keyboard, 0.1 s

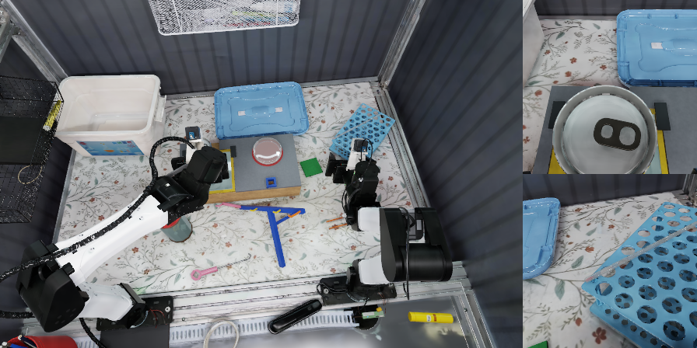R 243 828 489, 0 36 93, 100 8 -3, 93. L -173 713 422, -9 56 82, 99 0 11, 88. Camera 923, -2 89 46, 100 2 0

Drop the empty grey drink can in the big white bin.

L> a1 f3 w5 x1
